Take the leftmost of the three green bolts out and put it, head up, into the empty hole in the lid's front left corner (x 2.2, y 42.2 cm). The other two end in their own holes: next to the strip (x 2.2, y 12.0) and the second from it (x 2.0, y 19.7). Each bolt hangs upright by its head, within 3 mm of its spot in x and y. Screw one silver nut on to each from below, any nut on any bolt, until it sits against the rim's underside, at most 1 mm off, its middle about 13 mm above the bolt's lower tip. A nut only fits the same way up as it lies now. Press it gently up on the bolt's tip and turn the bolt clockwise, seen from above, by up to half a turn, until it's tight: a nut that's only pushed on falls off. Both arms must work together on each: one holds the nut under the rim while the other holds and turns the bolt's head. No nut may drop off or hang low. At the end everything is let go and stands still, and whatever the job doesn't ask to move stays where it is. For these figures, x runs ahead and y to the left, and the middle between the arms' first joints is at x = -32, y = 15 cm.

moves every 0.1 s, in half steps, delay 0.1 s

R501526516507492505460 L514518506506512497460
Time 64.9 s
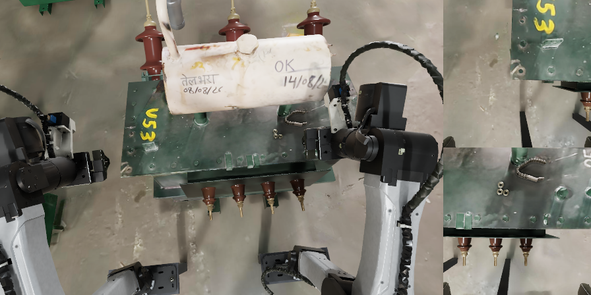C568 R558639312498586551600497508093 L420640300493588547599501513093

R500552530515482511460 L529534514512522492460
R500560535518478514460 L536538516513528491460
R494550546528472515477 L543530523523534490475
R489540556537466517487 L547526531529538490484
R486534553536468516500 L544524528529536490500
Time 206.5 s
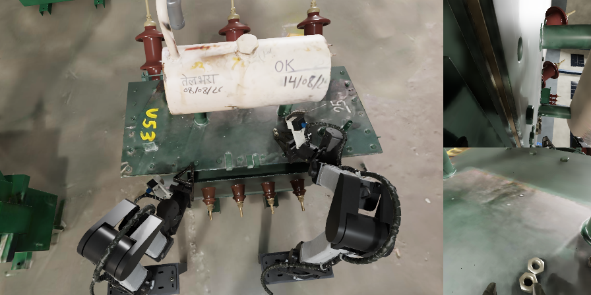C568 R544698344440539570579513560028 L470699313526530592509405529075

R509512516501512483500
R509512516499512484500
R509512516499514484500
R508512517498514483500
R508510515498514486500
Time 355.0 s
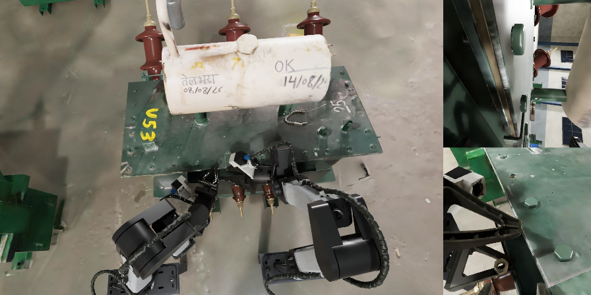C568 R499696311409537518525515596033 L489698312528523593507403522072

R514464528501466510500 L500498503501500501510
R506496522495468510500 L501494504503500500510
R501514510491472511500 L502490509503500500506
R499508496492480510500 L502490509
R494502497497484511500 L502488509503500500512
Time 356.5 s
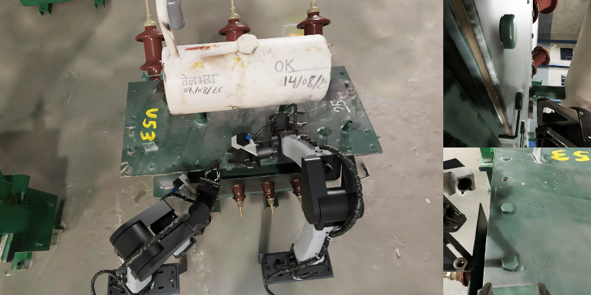C568 R500697324406535499501506600033 L491697313529523593507403522092

R492492494494496511500 L497486508
R490492492494496511500 L497488508
R490492492494496511500 L497488508
R490492492492496512500 L497488508
R492492494492496512500 L497488508
R492492494494496511500 L497488508
R492492494494496511500 L497488508
R492494494494496511500 L497488508
R492494494492496510500 L495488507
R493494493492496510500 L497492506
R492494494492496510500 L497494503
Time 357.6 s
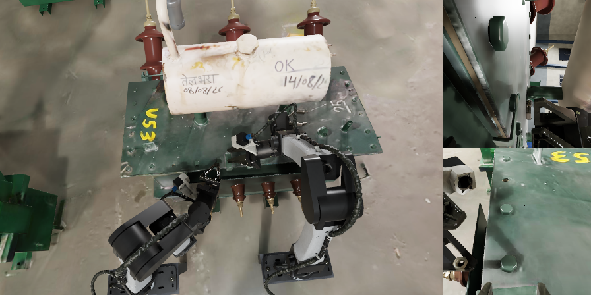C568 R499696324406535499501505600033 L491696313529522593507402520092

R492492494492496510500 L497496503
R492492494492496510500 L497496503
R492494494492496510500 L497498503
R492494494492496510500 L497498503
R492494494492496510500 L497498503
R492494494492496510500 L497498503
R492494494492496510500 L497498503
R492494494492496510500
R493494493492498510500
R495494494494498508500
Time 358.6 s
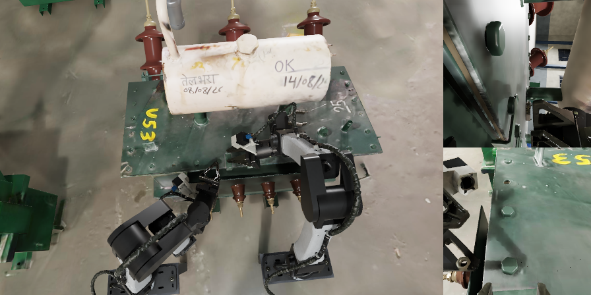C568 R499696324406533497499506600033 L490696314528521594508402520092

R497496497497500506500
hold
hold
hold
hold
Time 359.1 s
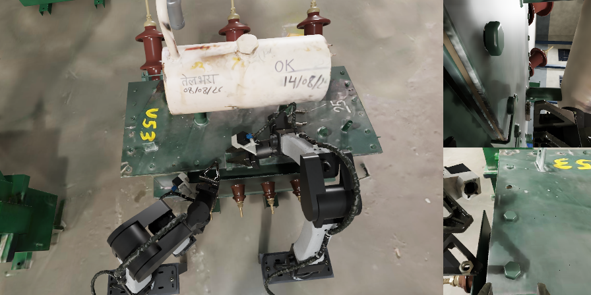C568 R498695324405531497499507600033 L490696314528521594507402520092

R494502497
R489502497499498499500
R483504494
R482506495499496499500
R483506496
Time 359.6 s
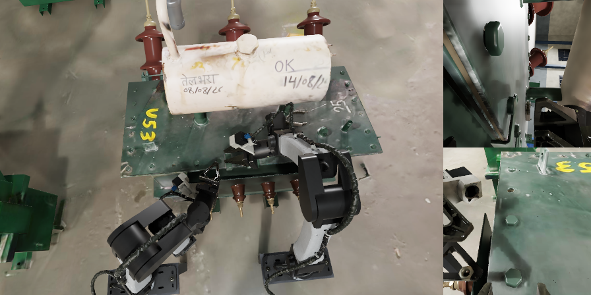C568 R496695323405530495497507600033 L490696314528521594507402520092

R485506498499498496500
R485506498
R489506499
R493512501500500492500
R496518501501500489500
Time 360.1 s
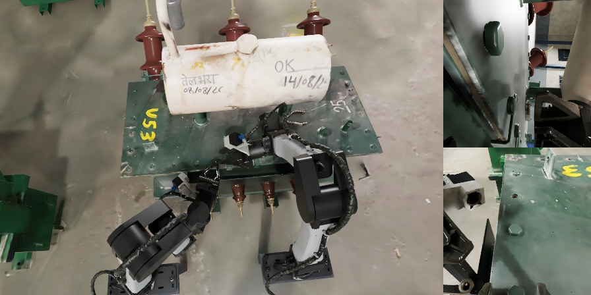C568 R493695322405530493495508600033 L490696314528521594507402520092

R494524500501500486500
R497522503501502486500
R498524504501502483500
R503526506502504482500
R503530506504504480500
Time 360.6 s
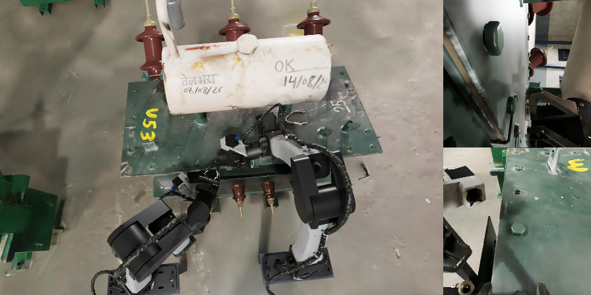C568 R491697322406534491494508599033 L490696314528521594507402520092

R503530506505504479500
R504530504504504478500
R506532503504504478500
R507532502504504478500
R508532503504502478500
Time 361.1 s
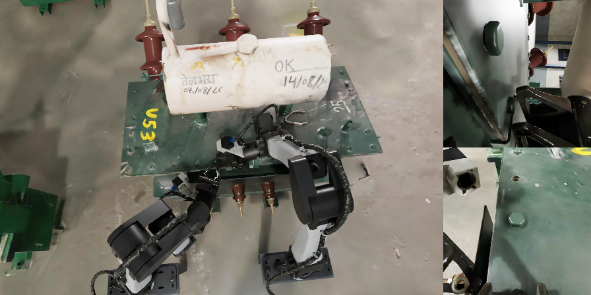C568 R491700322409542492495508600033 L490696314528521594507402520092

R507530502504502478500
R508526503504502480500
R500500500500500500500
R500500500
hold
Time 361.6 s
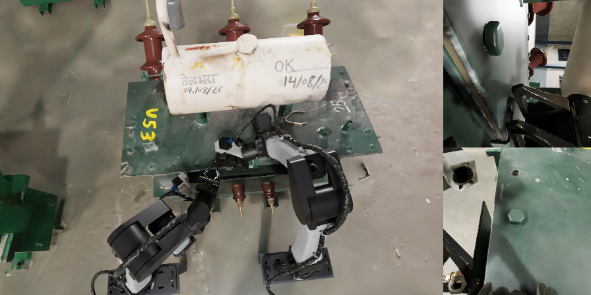C568 R490701322411544492495507600033 L490696314528521594507402520092

hold
R503502503501500499466
R504502504501502499466
R504502504501502499484
R504502504501502499484
R506502503501502499484
R506502503
R504502502
R504502502
R504502502
R504502502
R504502502
R504502502
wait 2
R503494500498500504490 L501500513
R504488502498500510490 L503502521
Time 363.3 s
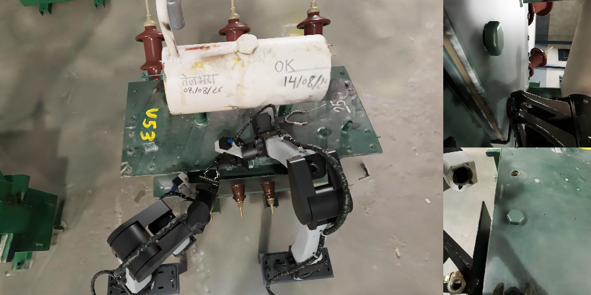C568 R490701322410544492495507600016 L490695314528521594507402520092

R504482502498500513490 L503504527501500499500
R504482502498500513490 L504512516
R501482499498500513490 L501522510
R501484499498500513490 L502524509497502506500
R501482499498500513490 L502524514497500506500
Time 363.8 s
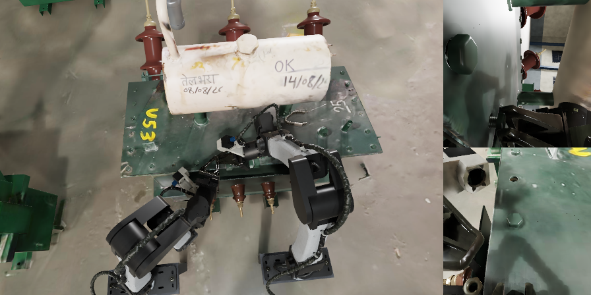C568 R491700322409540493495507600016 L491693318528518594504402517092

R503480500498500513490 L504522516
R503480500498498513490 L502522514
R503482500498498510490 L500524508497502506500
R501486501500498508490 L500528503495502507500
R501488501 L499528499495502507500
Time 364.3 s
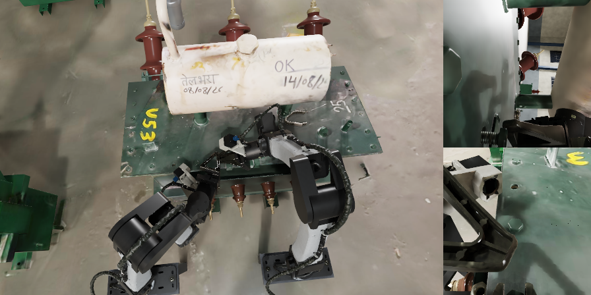C568 R491698322407536492495508600016 L491693321528517595504401516092

R500490503 L500522497496502504500
R500490503 L500520497496500504500
R500490503 L499522499496500504500
R500490503 L499522499496500504500
R500490503 L499522499496500504500
R500490503 L499522499496500504500
R500492503 L499522499496500504500
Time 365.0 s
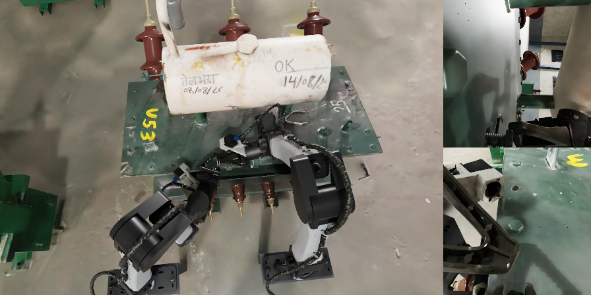C568 R491698322407535492495508600016 L491694321528517594505401517092

R500494503 L499518499
R499496501 L500510500
hold
hold
L502504509
L505504517
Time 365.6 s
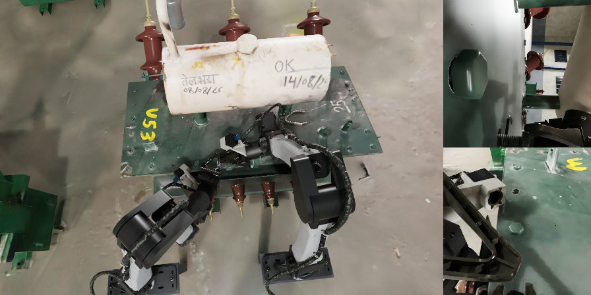C568 R491697322406534492494508600016 L491696321528519594506402518092

L507504523
L505508514
L507514510494502505500
L505518509493502507500
L506516513493502507500
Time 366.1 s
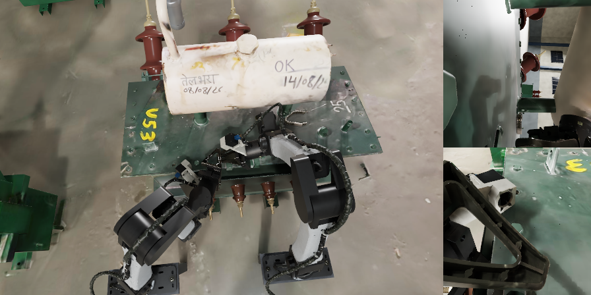C568 R491696322406533492494508600016 L492695325528517595504401516092

L505514514493500507500
L505516512493502507500
L503516506494502505500
L501514501494502505500
L500514497496500504500
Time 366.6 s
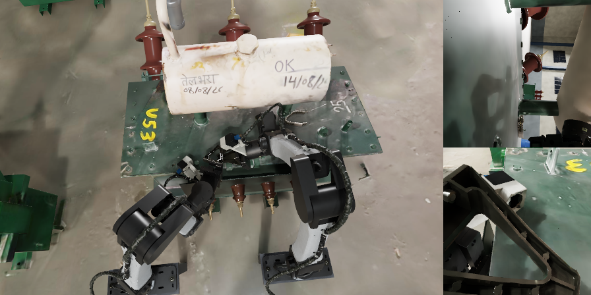C568 R491696322406533492494508600016 L493695328528518594505402518092

L500514497496500504500
L501512499
L501510499
L501510499
L501510499
L500510497
L500510497
L500510497
L501508499
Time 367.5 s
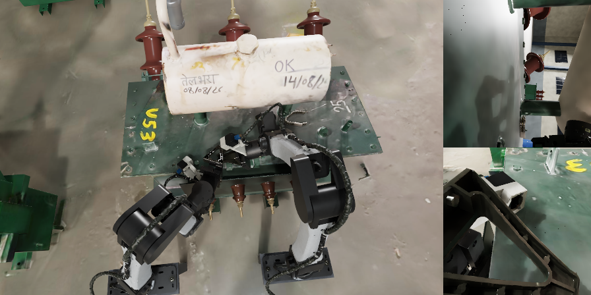C568 R491696322406533492494508600016 L493696328528519594506402519092

L501508499
L501508499
L500508497
L500508497
L500508497
L500506497
L501506499
L501506499
L501506499
L500506497
L500506497
L500506497
L500506497
L502506496499502501493
L502502496499500501493
L503498497499500501488
L503496497499500501492
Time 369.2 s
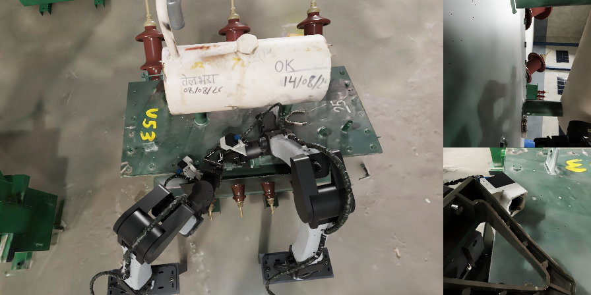C568 R491696322406533492494508600016 L493696328528520594506402519084

L503490497501500499493
L503484500
L503478500504500496500
L504476502506500495500
L504476502506500495500
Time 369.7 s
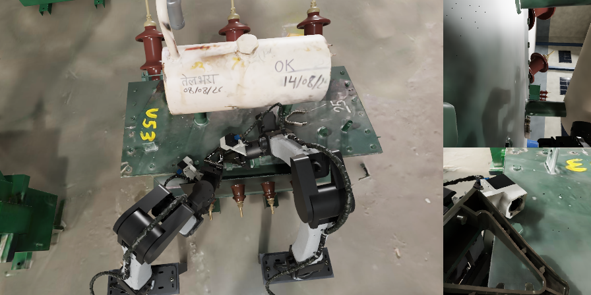C568 R491697322406533492494508600016 L493697328527522594507402520076

L504474502506500495500
L506470503506500495500
L506468503506500495500
L507466505506500495500
L507466505506500495500
L507464505506500495500
L506466503506500495500
L506464503506500495500
L507462505506500495500
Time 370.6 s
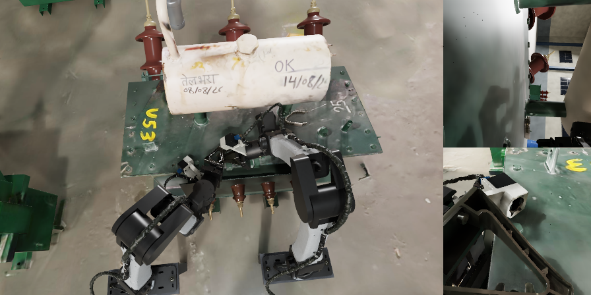C568 R491697322406533492494508600016 L493697328527522594508402521076

L507460505507500493500
L507458505507500493500
L507458505509500492500
L508456506509500492500
L508454506509500492500
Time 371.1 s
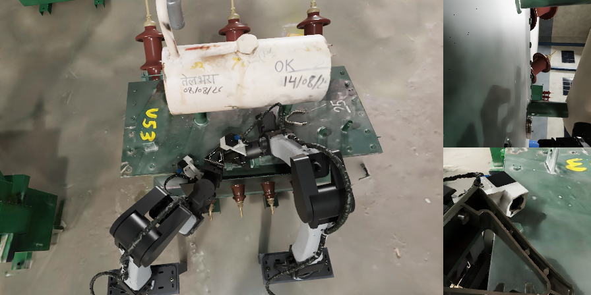C568 R491697322406534492494508600016 L493697328527523593509403522076

L508454506509500492500
L508452506510500491500
L510450508510500491500
L510450508510500491500
L508448509510500491500
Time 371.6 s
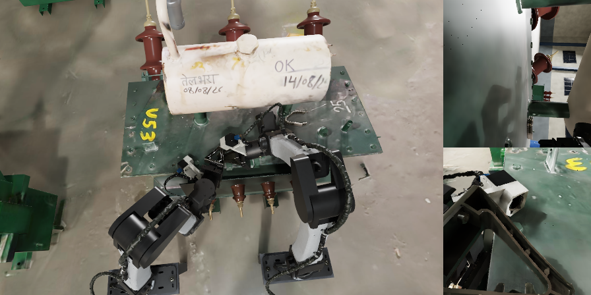C568 R491697322406534492494508600016 L493697328527525593509403523076

L508448509512500489500
L510446508512500489500
L512444508512502489500
L511444509512502489500
L511444509513500488500
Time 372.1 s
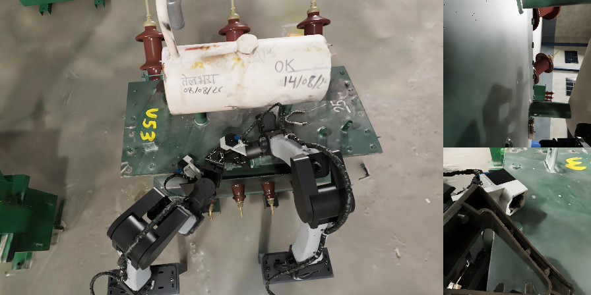C568 R491697322406534492494508600016 L493697328527526593510403524076

L512442508515500489500
L512442508515500489500
L511442509513500488500
L509442510513500488500
L508448509515500487500
L508452506516502488500
L508456503518502487500
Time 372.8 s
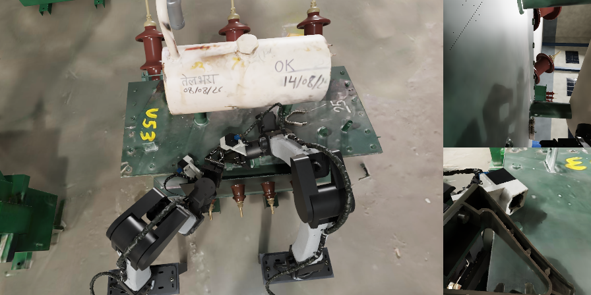C568 R491697322406534492494508600016 L493697328527526593510403524076

L508460503518502487500
L507464502518502487500
L506464500515500487500
L506462500513500488500
L506462500512500489500
L504462502512500489500
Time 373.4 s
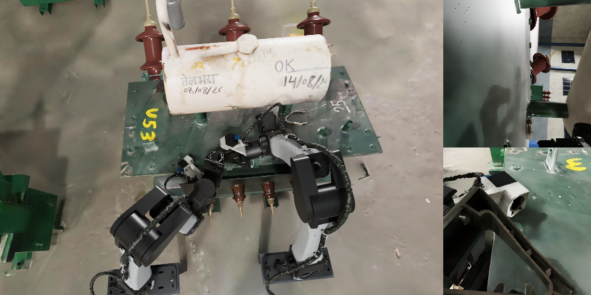C568 R491697322406534492494508600016 L493697329527523593509403522076

L506462500512502489500
L504462502512502489500
L507460502512502489500
L507460502512500489500
L507458502512500489500
L507458502512500489500
L506456503512500489500
L506456503512502489500
L506454503512502489500
L507454502512502489500
L507454502512500489500
L508452503512500489500
L508452503512500489500
L507450505512500489500
L507450505512502489500
L507450505512502489500
L508448503512502489500
L508448503512500489500
L510446505512500489500
L510446505512500489500
L508444506512500489500
L508444506513502488500
L510442508513500488500
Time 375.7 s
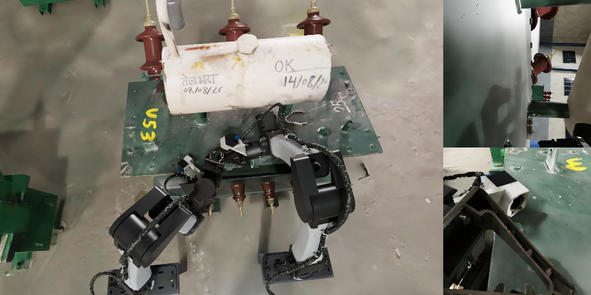C568 R491697322406534492494508599016 L493697328527524593509403523076

L510442508513502488500
L511440506513502488500
L510440508515502487500
L511440506515500487500
L511438506515500487500
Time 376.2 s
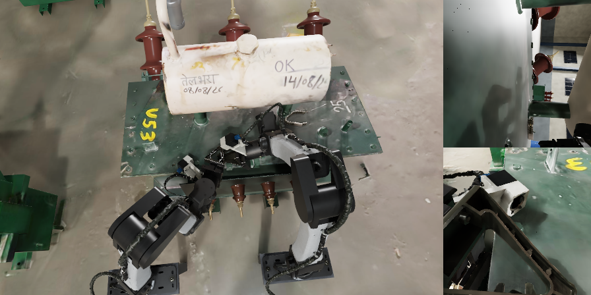C568 R491697322406534492494508599016 L493697328527525593510403523076

L512438508515500487500
L508444506515500487500
L507450505516500485500
L507454505516500485500
L506458503516502485500
L504464502518502484500
L504466499518502484500
L504466499515500487500
L504464499513500488500
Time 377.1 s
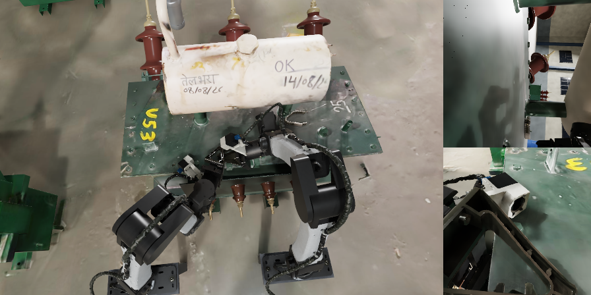C568 R491697322406534492494508599016 L494697329527522594508402520076

L504462499512500489500
L503462500512500489500
L503462500512500489500
L503462500512500489500
L504460499512500489500
L506460500512500489500
L504458502512500489500
L504458502512500489500
L504456502512500489500
L504456502512500489500
L504456502512500489500
L504454502512500489500
L506452503512500489500
L506452503512500489500
L504452504510500491500
L504452504510500491500
L504452504512500489500
L506450503512500489500
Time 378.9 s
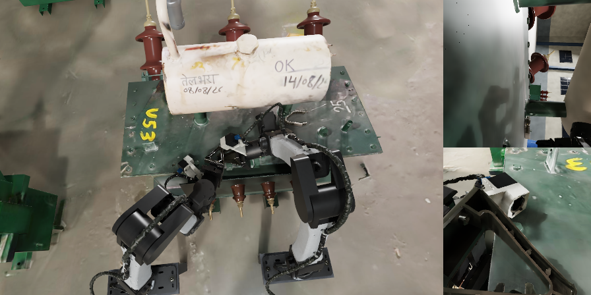C568 R491697322406534492494508599016 L494697329527522594508402521076

L506448503512500489500
L506448503512500489500
L505448506513500488500
L505448506513500488500
L505446506513500488500
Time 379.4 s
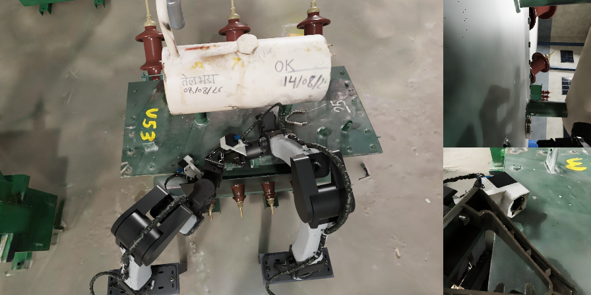C568 R491697322406534492494508599016 L494697328527523593508403521076

L507446505513500488500
L507446505513500488500
L507444505513500488500
L505444506513500488500
L505444506515500487500
L507444507515500487500
L508442506515500487500
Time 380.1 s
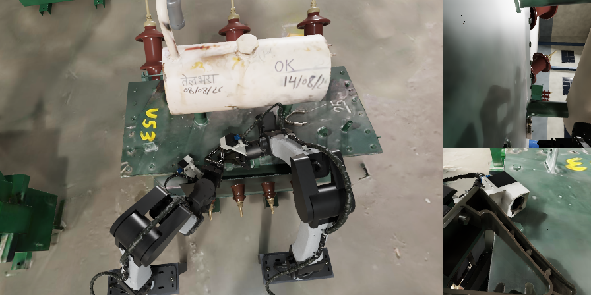C568 R491697322406534492494508599016 L494697328527523593509403522076

L508442506515500487500
L507442505515500487500
L504442504515500487500
L504442502515500487500
L503442500515500487500
L503442500515500487500
L501442501515500487500
L503442503515500487500
L504442502515500487500
L504442502515500487500
L506442503515500487500
L503442503516500485500
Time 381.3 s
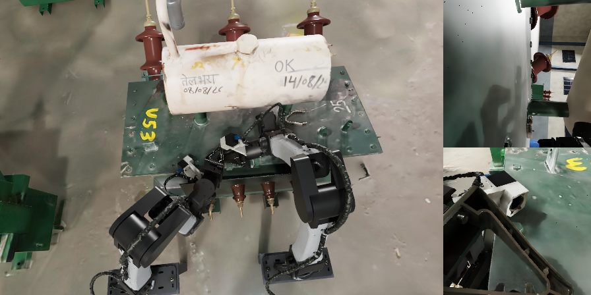C568 R491697322406534492494508599016 L493697328527524593509403522076

L504442504516500485500
L506442503516500485500
L506440503516500485500
L506440503516500485500
L504440504516500485500
L504440504516500485500
L506440503516500485500
L506438503516500485500
L506438503516500485500
L504438504516500485500
L504438504516500485500
L506438503516500485500
L506438503516500485500
L506438503516500485500
L504438504516500485500
L504438504516500485500
L504440504516500485500
L505440506518500487500
L505440506518500487500
R500508500499500496490 L505440506518500487500
R500520497498500491490 L505442506518500487500
R501526499498500491490 L505442506518500487500
R501532499498500491490 L505444506518500487500
R499534499499500493490 L505444506518498487500
R497536500499500493490 L505446506518498487500
R495540488493498495490 L504446507518498487500
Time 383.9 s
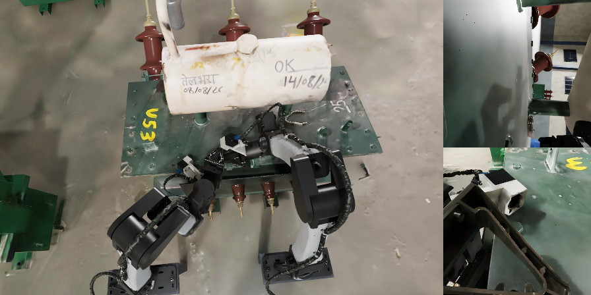C568 R491697322406534492494507600016 L493697328528525593510403523076

R495540486490498495490 L504446507518498487500
R496542484490498495490 L503446506518498487500
R496542484489498494490 L503448506516498485500
R496542484489498494490 L503448506516498485500
R498542486489498494490 L504448507516498485500
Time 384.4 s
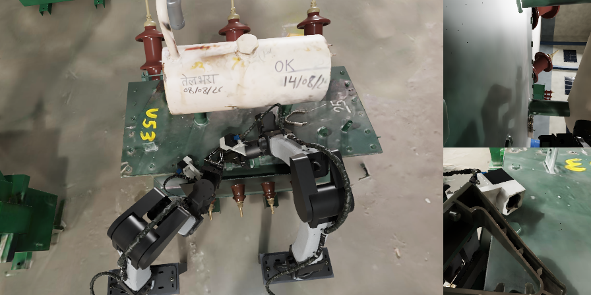C568 R491697323406534492494506600016 L493697328527525593510403523076

R498542486489498494490 L505448506516500485500
R498542486490498492490 L505448506516500485500
R498542486490498492490 L505448506516500485500
R498542486490500492490 L505450506516500485500
R498542486490498492490 L505450506516500485500
R499544484490498492490 L505450506516500485500
R499542484490498492490 L505452506518500487500
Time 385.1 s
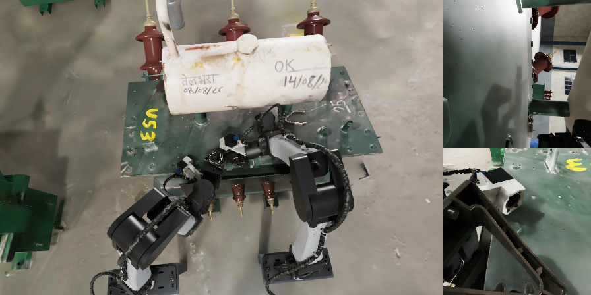C568 R491698323406534492494506600016 L493697327528525593509403523076

R499538487490500492490 L505452506518500487500
R499538487492500494490 L505452506516498485500
R499538487492500494490 L504454507516498485500
R499540484489500494490 L504456507518498487500
R501540486489500494490 L504456507518498487500
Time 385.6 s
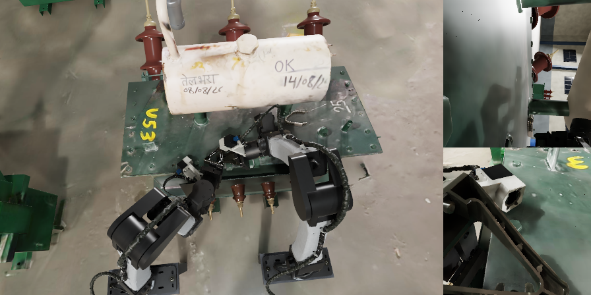C568 R490699323406534492493506600016 L493697327528524593509403523076

R501540486489500494490 L504456507516498485500
R499540484489500494490 L504458507516498485500
R501540486489500494490 L504460507516498485500
R501540486489500494490 L504460507518498487500
R499542484489500494490 L503462506518498487500
R499542484489500494490 L503462506516498485500
R499542484489500494490 L503464506516498485500
R499542484489500494490 L504466507518498487500
R501542486489500494490 L504468507518498487500
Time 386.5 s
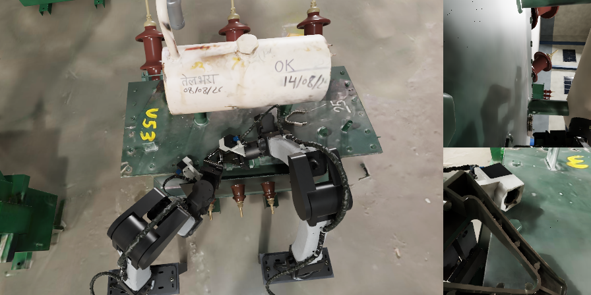C568 R490699323406534492494506600016 L493697327528524593509403522076

R501540486490500492490 L504468507515498487500
R499540484490498492490 L504470507515498487500
R499540484490498492490 L504470507513498488500
R501538486490500492490 L504472507513498488500
R499538484490500492490 L504472504513498488500
R499536484492500491490 L503470503513498488500
R501536486492498491490 L503472500513498488500
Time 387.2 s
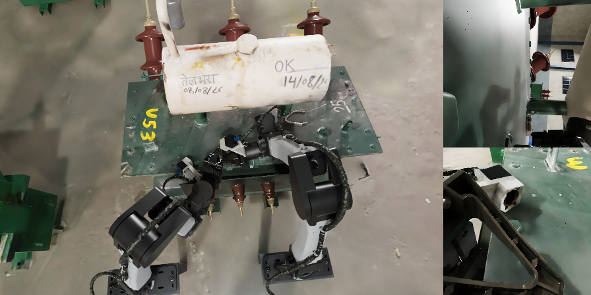C568 R490699323406532492494507600016 L493697327528523593508403522076

R499534484491498490490 L501472499513498488500
R501534486491498490490 L502472496513498488500
R499532487492498491490 L502472496513498488500
R499532487493498490490 L502474496513498488500
R499530490493500490490 L502474496513498488500
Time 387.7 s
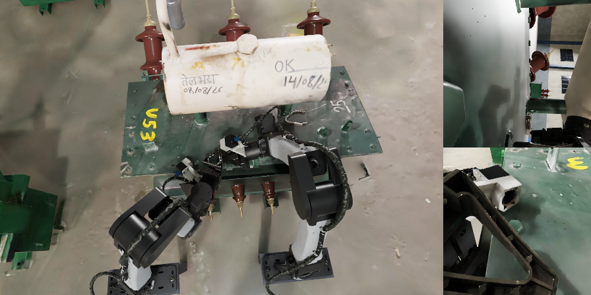C568 R490699322406532492494507600016 L492697326528523593508403521076

R499530490493500490490 L502474496513498488500
R499530490493500490490 L501474499512498489500
R501530489493498490490 L503476500512498489500
R501528489493498490490 L504476502512498489500
R499528490495500491490 L504476502512498489500
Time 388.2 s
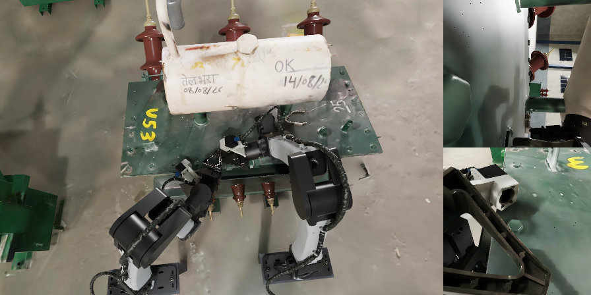C568 R490699322406532492494507600016 L492696325529522593508402521076

R499528490495500491490 L503476503512498489500
R499526490493500490490 L503478503512498489500
R501526489492500491490 L503476503512498489500
R501526489493500490490 L503478503512498489500
R499524490495500491490 L503478503512498489500
R500524492495500491490 L503478503512498489500
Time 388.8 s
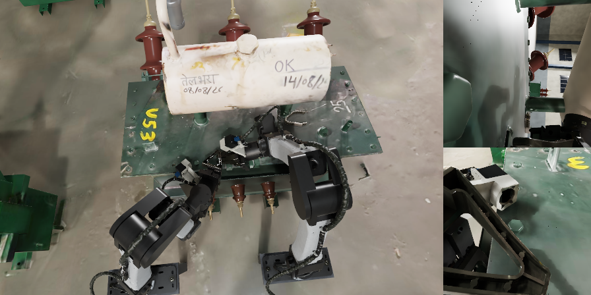C568 R490699322406532491493507600016 L492696325529522593508402520076

R500524492495500491490 L503478503512498489500
R500522492495500491490 L503478503510498491500
R500522492495500491490 L501478499510498491500
R500520492495500491490 L500478494510498491500
R500520492495500491490 L500478494510498491500
R500520492495500491490 L502478496510498491500
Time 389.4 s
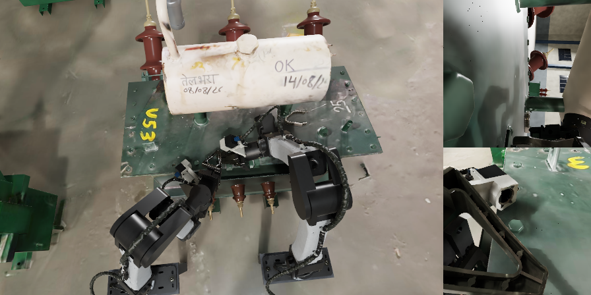C568 R490699322406532491494508599016 L492696325529521593507402520076

R500518492495500491490 L501478499510496491500
R500518492495500491490 L503476500510496491500
R499516493495500491490 L503476500510498491500
R499516493495500491490 L503476500510498491500
R499514493495500491490 L503476500510498491500
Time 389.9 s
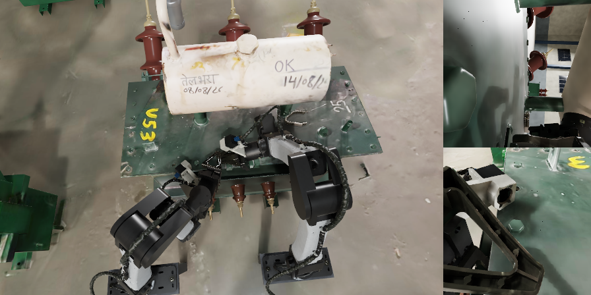C568 R490699322406532491494508599016 L492696324528521594507402520076

R499514493495500491490 L503476500510498491500
R499514493495500491490 L503476500510498491500
R500512494495500491490 L504474502510498491500
R500510494498498491490 L503474503510498491500
R500510494498498491490 L503474503510498491500
R500510494498500491490 L503474503510498491500
R500510494496500493490 L503474503510498491500
R500510494496500493490 L503474503510498491500
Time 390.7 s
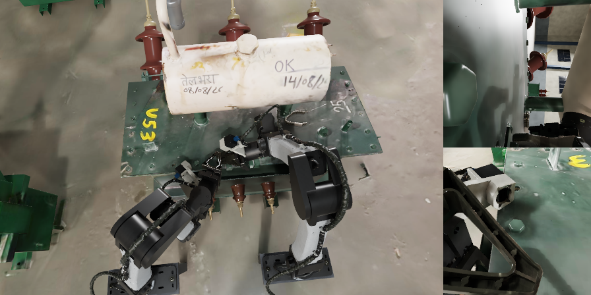C568 R490699322406533491493509599016 L492696324528521594507402520076

R500510494496500493490 L503474503510500491500
R500510494496500493490 L503474503510500491500
R500510494496500493490 L503474503510500491500
R500510494496500493490 L503474503510500491500
R500508494496500493490 L503474503510500491500
R500508494496500493490 L504474504510500491500
R500508494497500494490 L504474504510500491500
R500508494497500494490 L504474504510500491500
R500506494497500494490 L504474504510500491500
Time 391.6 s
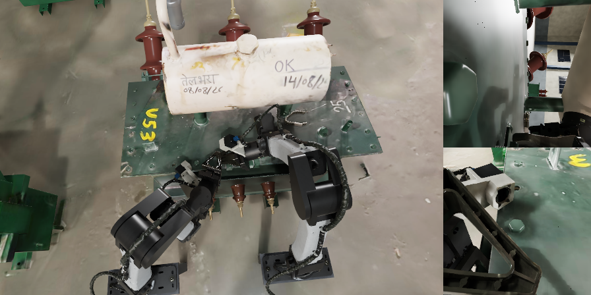C568 R490699322406533491493509599016 L492696324528521594507402519076

R500506494497500494490 L503474500510500491500
R500506494497500494490 L502472496510500491500
R500504494497500494490 L500472497509500492500
R500504494497500494490 L501472499509500492500
R500504494 L503472500509500492500
R500502494 L503472500509500492500
